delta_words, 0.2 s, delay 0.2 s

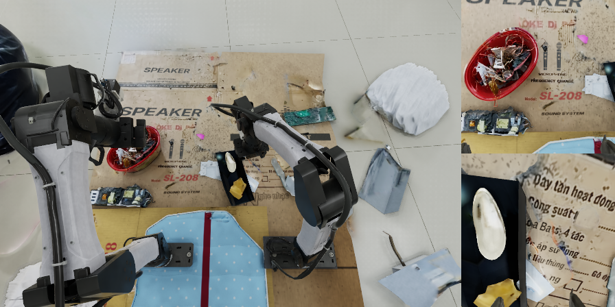R 55 741 315, -5 100 1, 95 4 30, 45. L -265 512 274, 0 91 41, 100 0 1, 92. Camera 834, -1 92 40, 100 1 0

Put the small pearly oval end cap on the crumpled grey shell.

R left 58 down 6 away 1 tipaway 2 cw 3 tipright 2 open 1 L right 0 tipaway 0
